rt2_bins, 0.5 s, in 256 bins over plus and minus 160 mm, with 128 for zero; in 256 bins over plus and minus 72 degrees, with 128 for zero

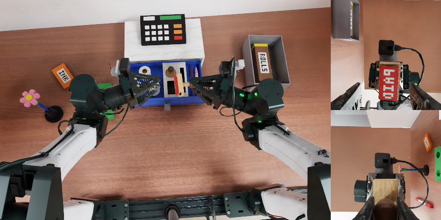R 330 -65 245, 44 90 -1, 1 -1 -100, 21. L 338 42 241, 30 -95 -3, 1 -3 100, 44. Camera 72 30 786, 32 -2 -95, -7 -100 0

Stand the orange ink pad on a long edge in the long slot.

0 203 142 91 80 127 102 255 218 190 90 160 130 169 56
